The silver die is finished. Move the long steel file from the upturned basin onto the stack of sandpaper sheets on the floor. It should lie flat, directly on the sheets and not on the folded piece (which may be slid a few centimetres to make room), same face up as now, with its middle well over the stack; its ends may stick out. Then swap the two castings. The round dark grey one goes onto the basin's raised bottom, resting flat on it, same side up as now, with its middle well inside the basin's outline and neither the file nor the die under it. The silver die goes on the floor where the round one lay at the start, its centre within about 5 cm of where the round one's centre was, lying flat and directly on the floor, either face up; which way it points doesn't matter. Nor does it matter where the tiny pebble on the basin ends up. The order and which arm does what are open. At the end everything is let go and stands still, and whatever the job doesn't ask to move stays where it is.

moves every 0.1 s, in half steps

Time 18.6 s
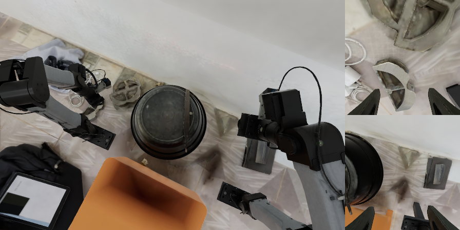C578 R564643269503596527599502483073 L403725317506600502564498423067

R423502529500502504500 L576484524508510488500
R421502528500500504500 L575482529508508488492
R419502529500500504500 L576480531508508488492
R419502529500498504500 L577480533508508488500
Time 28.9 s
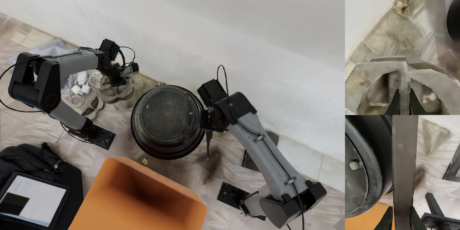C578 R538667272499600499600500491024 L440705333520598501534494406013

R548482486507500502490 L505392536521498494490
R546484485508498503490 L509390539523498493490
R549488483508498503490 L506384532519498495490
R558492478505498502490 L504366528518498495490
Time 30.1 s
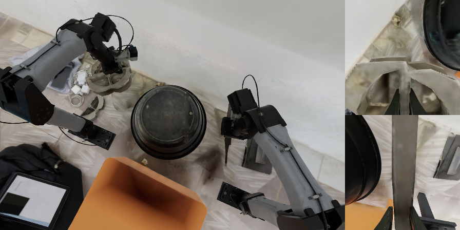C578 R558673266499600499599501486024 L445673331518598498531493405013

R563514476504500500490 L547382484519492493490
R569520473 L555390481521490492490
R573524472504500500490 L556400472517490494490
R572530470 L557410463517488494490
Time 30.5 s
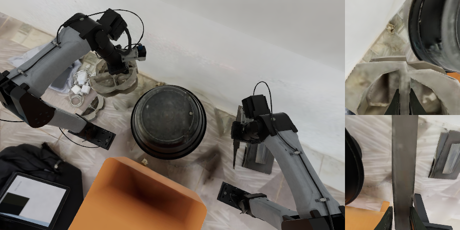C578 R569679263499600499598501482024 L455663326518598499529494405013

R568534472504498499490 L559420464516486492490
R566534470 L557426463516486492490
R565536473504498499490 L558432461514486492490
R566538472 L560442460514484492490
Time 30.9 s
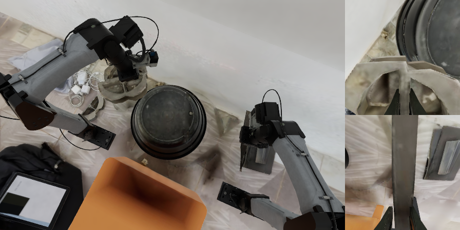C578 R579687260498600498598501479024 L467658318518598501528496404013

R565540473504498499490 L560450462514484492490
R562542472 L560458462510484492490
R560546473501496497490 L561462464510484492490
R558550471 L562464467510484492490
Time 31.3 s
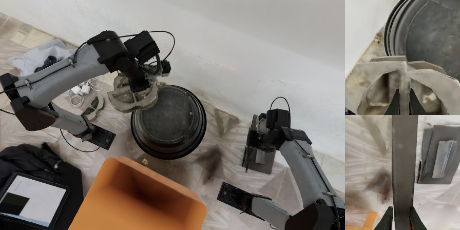C578 R589695258499600501597502476024 L477657308516599502529497404013

R555556470497496499490 L566462466510486492490
R554564467496496500490 L571460466509486490490
R551562465496496500490 L571460466511486489490
R551564465493496498490 L568464465509486490490
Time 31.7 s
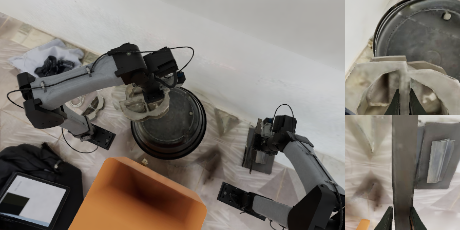C578 R598706255499600501596501474024 L489658299516599502529498404013

R549566466495496498490 L568466465509486490490
R547566467495496498490 L566468466508486488490
R542568465493498498490 L554490473508486488490
R539572468493498498490 L546510480508486488490
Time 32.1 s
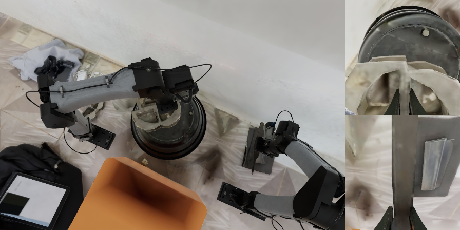C578 R606718253499600501596501472024 L500660291517599503530498405013

R535572467493498498490 L538522488508488488490
R522566468494496500490 L514532497507488495490
R513556472494496500490 L494530502504490500490
R506546476494494500490 L490518508504492499490
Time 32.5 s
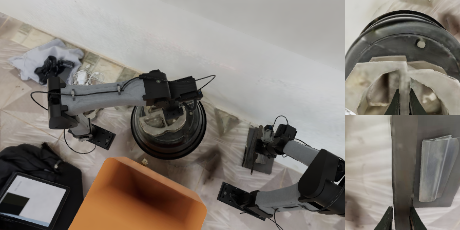C578 R609729252499600501596502472024 L503669289517598504532499405013

R505536479496496500490 L495506510507492495490
R505530479 L497498510506494493490
R505524479 L493500509504494494490
R502520478 L487502505503494497490
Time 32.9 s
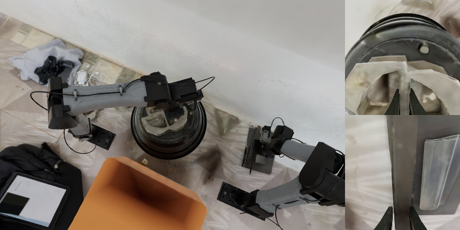C578 R610734252499600501596502472024 L505670290520598507532500405013

R503514480 L484500504502494499490
R503512480 L484504504503494501490
R502514482 L485510506503494501490
R502516482 L484514504503494501490
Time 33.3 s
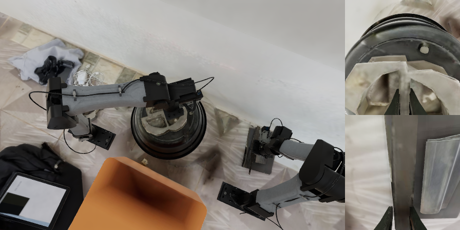C578 R610736252499600501596502472024 L505670290520598507532500405013

R501514480 L484516504501494502490
R501506480 L484516504501494502490
R502502482 L484516504501494502490
R502500484 L484516504501494504524
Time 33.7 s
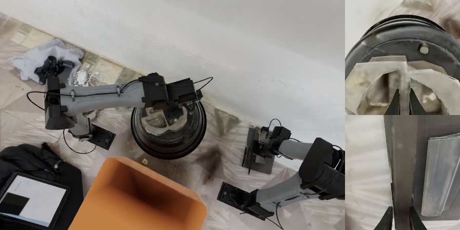C578 R610738251498600500596502472024 L505670290522597507532500405015

R502500484 L484516504500494504524
R502500484 L484514504500494504518
R502500484 L487510505501494504500
R503500486 L487512505501494504500
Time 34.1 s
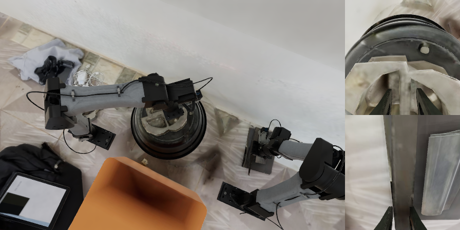C578 R610738250498600500596502473024 L505671290522597507532500405035

R503498490 L487512505501494504500
R503498497 L484512504500494504500
R502498499 L484510504500494504500
R504496499 L484510504501494504500
R504496499 L485510506501494504500
R502496499 L485510506501494504500
L487510505501496504500
R502496499 L487510505501496504500
R502496499 L486510503501496504500
R502496499 L487510505501494504500
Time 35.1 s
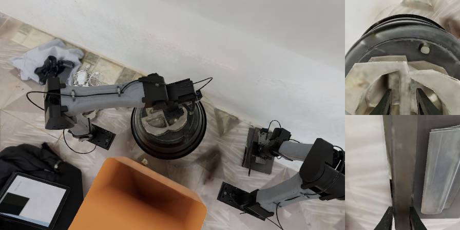C578 R609738249498600499596502473024 L504671290522597507533500405035

R503496501 L487510505501494504500
R503496503 L487510505501494504500
R503496503 L487510505501496504500
R503496503 L486510503500496504500
R510510503 L486486503500496504500
R516522502 L487464505501494504500
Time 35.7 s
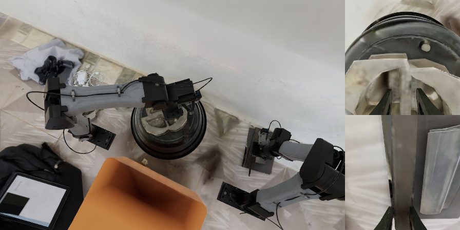C578 R610738249499600500596501473024 L503671290519598507533500405035

R515530499 L484436508503494501500
R507534495 L483418511503494497500
R505524502 L483432513503494497500
R505522507 L460450518500490496500
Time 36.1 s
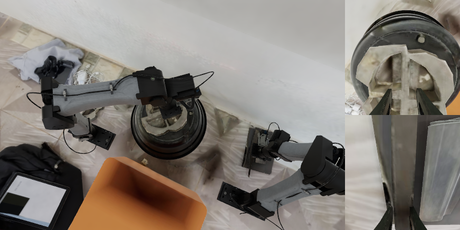C578 R611742248498600499596501473024 L501662289517598506533500406035

R506526510 L433464521501484497500
R506528510 L412470523499482498500
R505526509 L402482523499480503500
R507520512 L400496519497482503500
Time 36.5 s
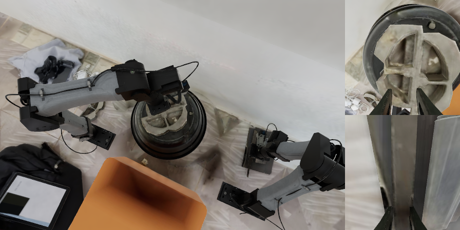C578 R611746247498600498596501473024 L490658292518598507538500408035

R509514513 L398508520496482506500
R509510513 L398512518496482506500
R507508512501500497514 L399512515498482505500
R507506512501500497509 L398516513498484505500
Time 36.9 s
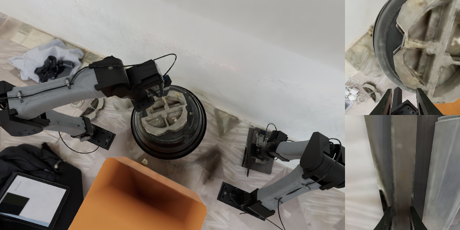C578 R611747248498600499596501473029 L476659295516598507547499412035

R506506510500502500507 L401518515496484506500
R505506509 L401522515496486506500
R506506510 L402528512496486506500
R503506507 L403530509496488506500
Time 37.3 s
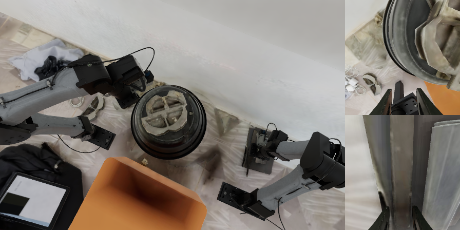C578 R612747248499600499596501473033 L461662298514599507555498416035

R502494506 L405532509496490506500
R502482506 L407534508496490506500
R504472509 L408538505495490508500
R508450516504500499508 L410540505495492508509
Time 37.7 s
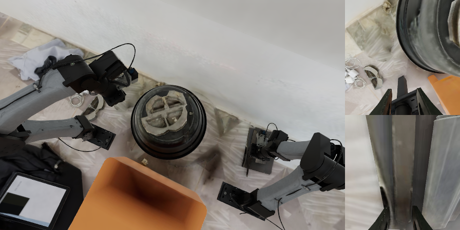C578 R611744247498600497596501473034 L448666301511599506562498421038

R509434518505500496508 L409544503494492507509
R508430514505500496505 L413544501496492506500
R505422509504500499524 L416546500496494506509
R500418500502500499524 L422548502495496504509
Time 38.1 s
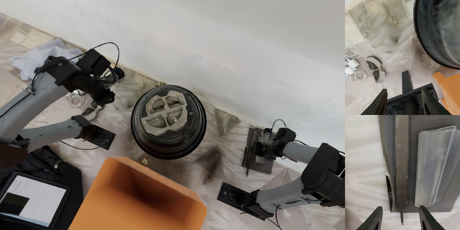C578 R612733248498600498596501473057 L434673303508600505568498427050

R501412502502500499512 L424550503495496504500
R502438506 L446538499
R505438509504500499523 L449540496497502503508
R505428507504500499523 L442546499499498503508
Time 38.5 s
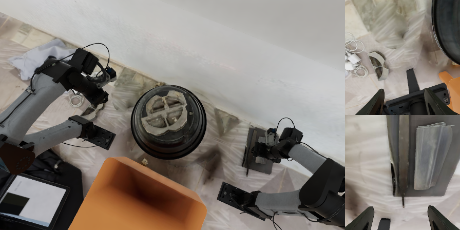C578 R610722246497600496596502473081 L424679305506600504571498430058

R510408515505500496511 L428554498497494503500
R517428528510502494500 L450540493
R517454528510502494506 L452542493495500504508
R511470517506500498506 L445550496495498504508
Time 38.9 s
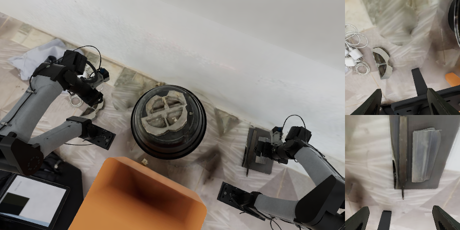C578 R611713247498600498596501473090 L416685307505600505575499434066

R507470512 L433560494493494503500
R511472517 L432566490491496504508
R512478521505500496500 L434568489491498504508
R512482519 L437568488491498504500
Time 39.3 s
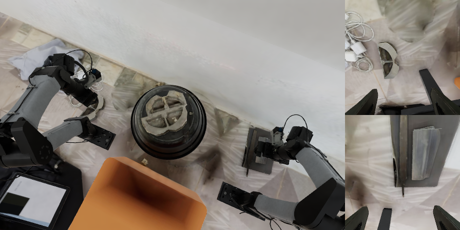C578 R611711246498600498596501473091 L405694309504600505580500439075

R511484517 L437570486489498504508
R509486518 L439572485489496504507
R508486516 L440572482489496504500
R508486516 L445574478487496505508
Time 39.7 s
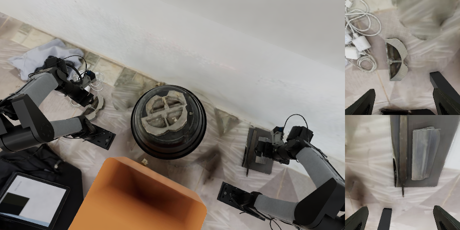C578 R611711247498600498596501473091 L396703311503600504582500443082

R510486515 L446576478487494505508
R510486515 L451574474486494503500
R508486516 L463576469486494503500
R508486516 L477574468488498502500
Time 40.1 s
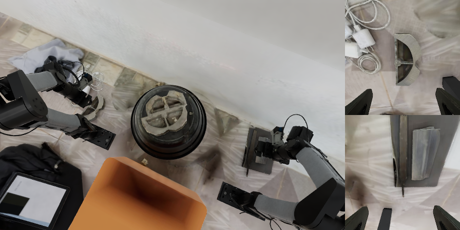C578 R611711247498600498596501473091 L386716313500600503585502447090

R508486516 L487568466487498501500
R508486516 L493558466489498500500
R510486515 L494544468489498500500
R509490513 L498536467491498499500
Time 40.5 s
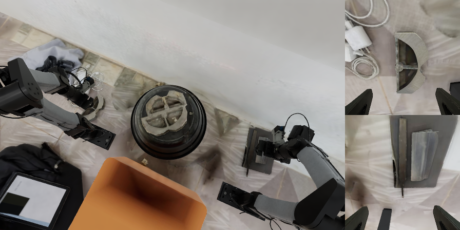C578 R611710248499600498596501473091 L384724313500600502585501447090

R505494507 L500532468491498499500
R502496506 L503528469491498499500
R502496506 L505528468491498499500
R502496506 L503526469491498499500
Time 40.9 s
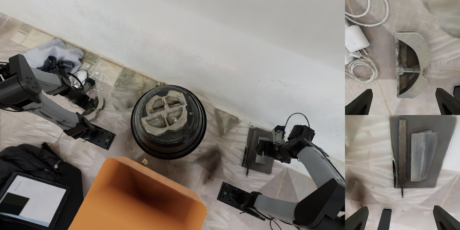C578 R612710248499600499596501473091 L384728313500600502584501446090

R504496505 L505524468491498499500
R503496503 L505524468491498499500
R501496504 L503518469492498501500
R501496504 L505514468491498499500
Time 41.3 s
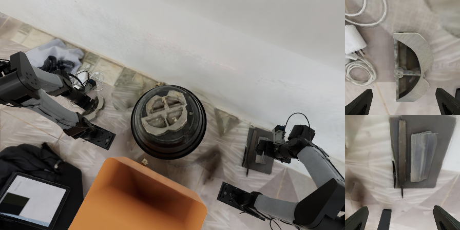C578 R612710248499600499596501473091 L384730313500600501584501446090

R501496504 L504510471492498501500
R503496503 L504508471494498500500
R503496503 L502506471494498500500
R501496504 L504506471491498499500
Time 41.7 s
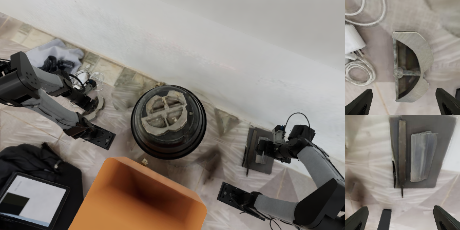C578 R612710248499600499596501473091 L384731312500600501584501446090

R501496504 L503506473492496501500
R501498502 L503506473494496500500
R501498502 L503506473494496500500
R501498502 L503506473493496498500
R503498501 L504506473493496498500
R503498501 L503506473494496500500
R501498502 L503506473494496500500
L504506473493496498500
R501498502 L505526468493498498500
R501498502 L505546464494500500500
R501498502 L509560458490500497500
R501498502 L514558452488502496500
